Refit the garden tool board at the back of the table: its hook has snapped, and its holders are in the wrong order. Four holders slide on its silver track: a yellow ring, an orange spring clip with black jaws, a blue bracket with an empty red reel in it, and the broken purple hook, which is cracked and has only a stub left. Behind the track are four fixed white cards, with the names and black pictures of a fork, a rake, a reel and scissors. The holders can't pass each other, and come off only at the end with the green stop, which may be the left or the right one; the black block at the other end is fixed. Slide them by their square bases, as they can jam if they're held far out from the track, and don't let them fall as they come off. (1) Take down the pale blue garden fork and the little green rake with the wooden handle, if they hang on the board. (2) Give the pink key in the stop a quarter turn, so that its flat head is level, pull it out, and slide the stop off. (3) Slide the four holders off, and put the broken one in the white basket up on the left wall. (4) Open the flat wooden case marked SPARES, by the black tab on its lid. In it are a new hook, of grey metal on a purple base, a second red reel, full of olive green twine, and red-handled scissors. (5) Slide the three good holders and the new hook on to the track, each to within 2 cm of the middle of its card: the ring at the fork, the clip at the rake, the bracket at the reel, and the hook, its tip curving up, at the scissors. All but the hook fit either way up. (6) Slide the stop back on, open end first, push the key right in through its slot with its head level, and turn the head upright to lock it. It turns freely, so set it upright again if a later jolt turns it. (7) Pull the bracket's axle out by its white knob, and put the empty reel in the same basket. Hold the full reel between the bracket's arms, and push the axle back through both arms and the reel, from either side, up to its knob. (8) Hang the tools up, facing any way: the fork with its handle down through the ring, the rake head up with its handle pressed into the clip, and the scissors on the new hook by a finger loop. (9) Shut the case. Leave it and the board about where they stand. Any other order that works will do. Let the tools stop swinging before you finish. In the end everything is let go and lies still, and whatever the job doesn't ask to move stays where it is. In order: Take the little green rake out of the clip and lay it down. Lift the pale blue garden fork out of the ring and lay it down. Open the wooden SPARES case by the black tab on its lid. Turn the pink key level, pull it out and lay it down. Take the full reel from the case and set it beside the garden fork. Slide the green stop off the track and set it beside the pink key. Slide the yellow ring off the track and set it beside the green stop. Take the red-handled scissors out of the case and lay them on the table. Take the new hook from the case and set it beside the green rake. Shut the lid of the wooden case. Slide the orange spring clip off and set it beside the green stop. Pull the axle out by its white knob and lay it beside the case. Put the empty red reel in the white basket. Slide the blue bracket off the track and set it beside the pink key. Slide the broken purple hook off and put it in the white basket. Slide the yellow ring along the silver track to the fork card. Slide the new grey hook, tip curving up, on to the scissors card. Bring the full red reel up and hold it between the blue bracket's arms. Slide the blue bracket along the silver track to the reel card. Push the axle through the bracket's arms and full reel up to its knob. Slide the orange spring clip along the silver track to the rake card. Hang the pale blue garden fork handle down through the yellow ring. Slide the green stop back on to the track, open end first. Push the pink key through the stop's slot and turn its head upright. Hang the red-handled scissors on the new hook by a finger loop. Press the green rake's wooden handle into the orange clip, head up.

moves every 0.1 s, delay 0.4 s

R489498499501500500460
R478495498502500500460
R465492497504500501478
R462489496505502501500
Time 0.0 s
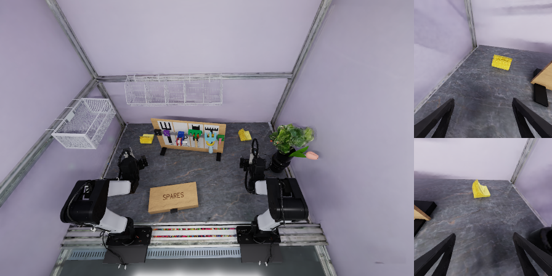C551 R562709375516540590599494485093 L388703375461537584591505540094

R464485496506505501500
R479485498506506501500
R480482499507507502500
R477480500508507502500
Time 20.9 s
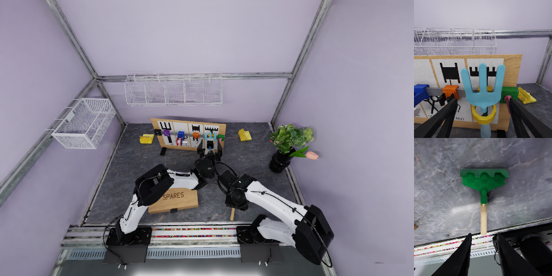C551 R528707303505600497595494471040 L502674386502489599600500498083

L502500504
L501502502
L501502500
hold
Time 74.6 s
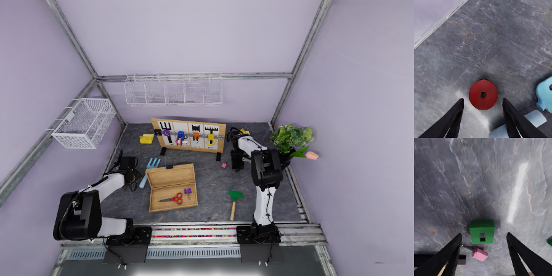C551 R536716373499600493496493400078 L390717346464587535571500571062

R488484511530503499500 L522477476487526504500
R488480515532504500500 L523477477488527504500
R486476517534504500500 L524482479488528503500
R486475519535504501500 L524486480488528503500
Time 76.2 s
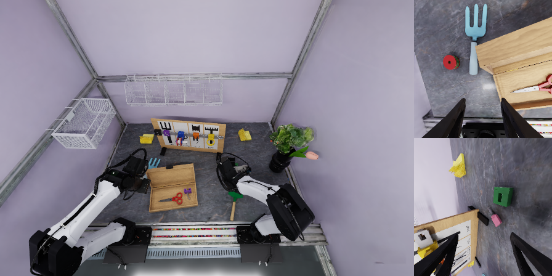C551 R522699367508563577498578437084 L414697328488594532597519482057

R474457512525505504500 L518501497495518501500
R471460512524504503500 L519501497495518501500
R464456514525502504500 L521502497494519501500
R466452517526503504500 L522503496493521501500
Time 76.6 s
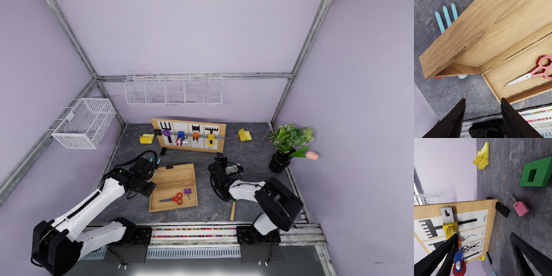C551 R512691370508540591499592460084 L420699326492596527589519459057

R472456515522503504500 L520502497494518501500
R484463518517502505500 L521503496494520501500
R495470521512501505500 L523503494493522501500
R499477517509501504500 L527505493492525501500
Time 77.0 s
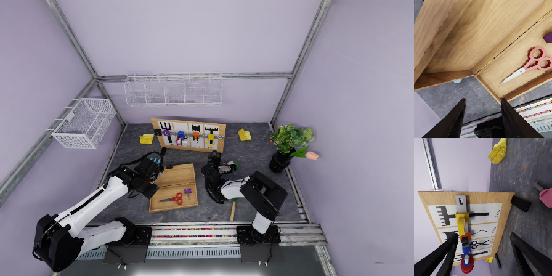C551 R502686373511522597500597478084 L424700326494597524580519444057

R499484511506500502500 L528505493491527501500
R496487505505498502500 L528505493491527501500
R495488503504497502500 L528505493491527501500
R495489503504497502500 L528505491491528501500
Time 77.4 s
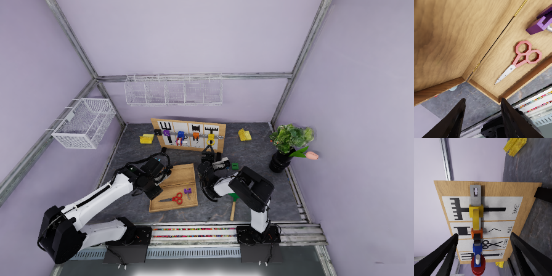C551 R497679378513510599498600490084 L429701325497598520567517428057

R494489503504497502500 L527506490491528501500
R495490502503498502500 L525508490491525501500
R496493502502498501500 L521509491492522501500
R498497501 L518509493493518501500
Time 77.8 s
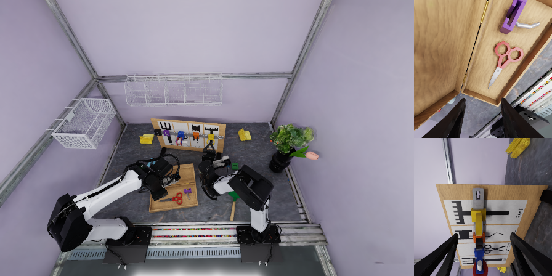C551 R498678380514508599498600492084 L437703325498599513546512412057

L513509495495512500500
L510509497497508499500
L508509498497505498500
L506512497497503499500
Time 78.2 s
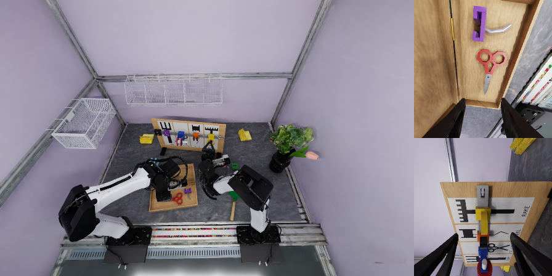C551 R497676380512506599496600495084 L443706323498600507524507403057

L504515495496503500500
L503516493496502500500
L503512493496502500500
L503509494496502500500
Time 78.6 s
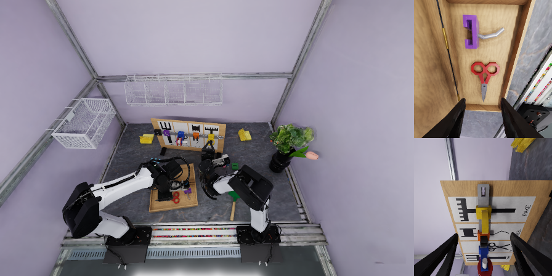C551 R497675380511505599496600495084 L445707324499600506517507402057

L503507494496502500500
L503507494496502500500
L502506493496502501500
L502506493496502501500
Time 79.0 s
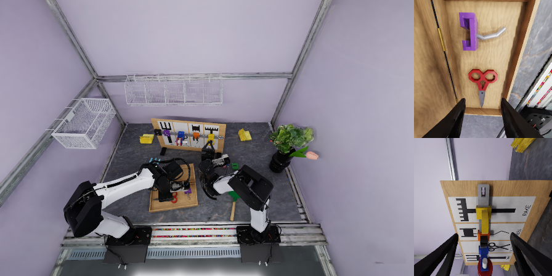C551 R497675380511505599496600495084 L445709324499600506517506402057

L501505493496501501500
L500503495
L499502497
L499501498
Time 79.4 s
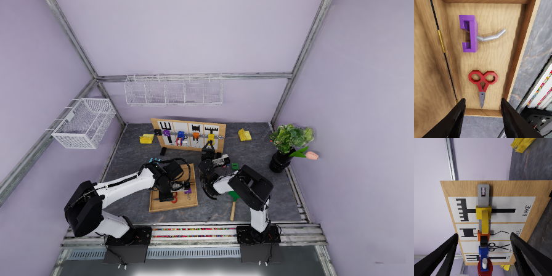C551 R497675380511505599496600495084 L445710324499600506516506402057

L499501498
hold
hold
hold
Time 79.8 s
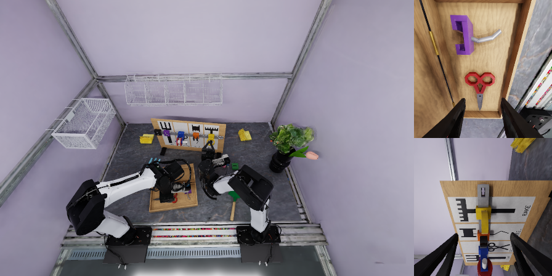C551 R497675380512505599497600495084 L446711323500600503516503401057

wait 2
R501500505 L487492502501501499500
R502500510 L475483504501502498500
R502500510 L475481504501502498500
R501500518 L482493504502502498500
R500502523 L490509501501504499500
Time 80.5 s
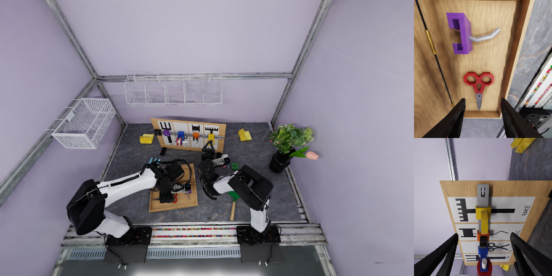C551 R497676380512506599497600495084 L446711322499600503515503401057

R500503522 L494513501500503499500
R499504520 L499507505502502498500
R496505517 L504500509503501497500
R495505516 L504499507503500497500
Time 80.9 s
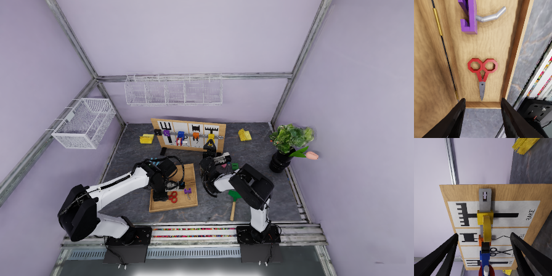C551 R499674384513505599496600496084 L439709323499600502515502401057

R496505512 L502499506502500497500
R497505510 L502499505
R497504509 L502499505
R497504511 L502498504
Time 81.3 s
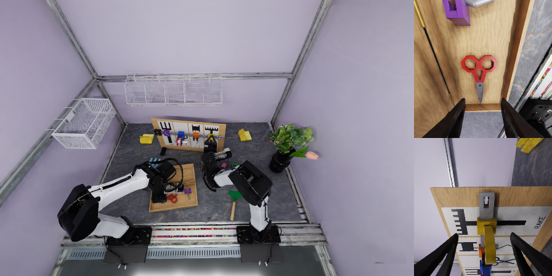C551 R500674391513505599496600496084 L437711322499600502513502401057

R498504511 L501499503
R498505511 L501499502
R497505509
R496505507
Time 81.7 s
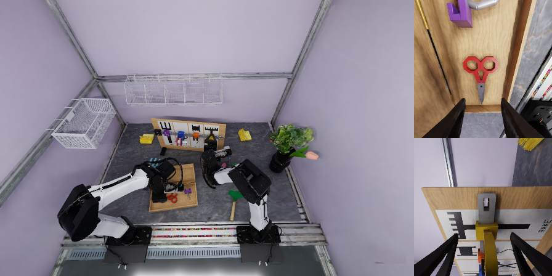C551 R500674393512505599496600495084 L438712323500600502513502401057

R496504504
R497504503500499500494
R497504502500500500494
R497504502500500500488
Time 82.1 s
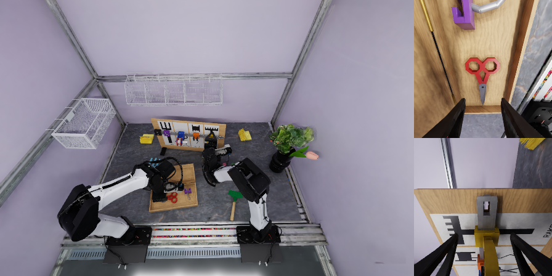C551 R500674396512505599496600495084 L438712324501600503513503401057

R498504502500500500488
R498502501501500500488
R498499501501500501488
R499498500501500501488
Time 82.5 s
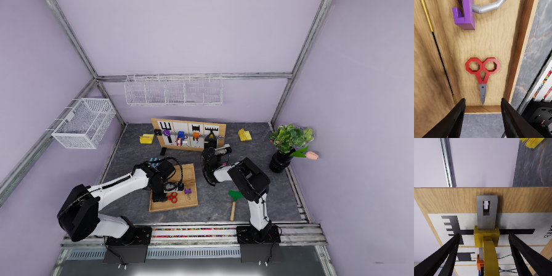C551 R500675397512506599497600495076 L438711324501600503513503401057

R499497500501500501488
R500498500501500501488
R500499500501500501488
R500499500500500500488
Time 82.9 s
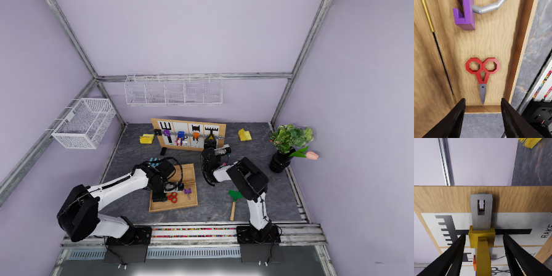C551 R500676397512506599497600494058 L438711324501600503513503401057

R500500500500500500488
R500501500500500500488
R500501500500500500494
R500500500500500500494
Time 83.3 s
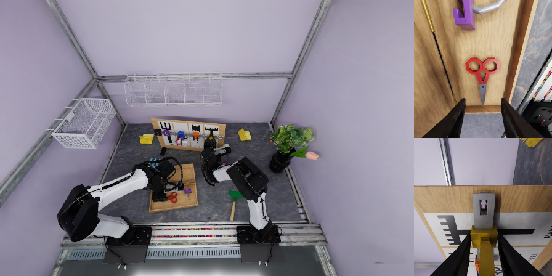C551 R500675397512505599496600495040 L438711324501600503513503401057

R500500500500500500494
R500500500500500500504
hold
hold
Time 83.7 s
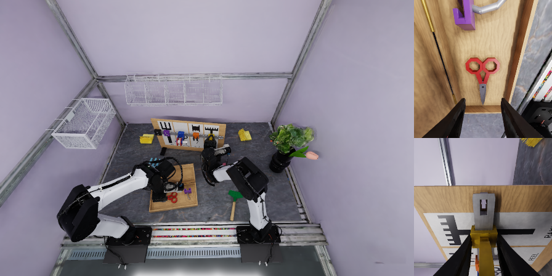C551 R500675397512505599496600495038 L438711324501600503513503401057

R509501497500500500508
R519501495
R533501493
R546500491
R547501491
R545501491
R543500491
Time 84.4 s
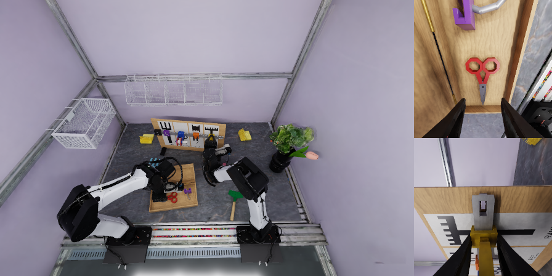C551 R501675397510504599496600496038 L438711324501600503513503401057

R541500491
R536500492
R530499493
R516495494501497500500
